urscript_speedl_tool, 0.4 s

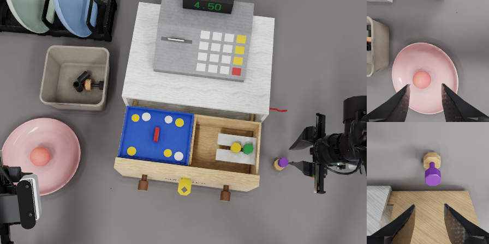R 266 799 147, -42 91 6, -13 0 -99, 32. L -293 706 74, 20 90 40, 5 40 -92, 32. Camera 907, 2 96 28, 100 -2 0

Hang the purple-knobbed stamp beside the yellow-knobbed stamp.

speedl(in_tool([0.027, 0.001, 0.011, 0.00, 0.03, -0.01]), a=5) # right
rq_move(160) # right
speedl(in_tool([0.000, 0.000, 0.000, 0.00, 0.00, 0.00]), a=5) # left
rq_move(160) # left
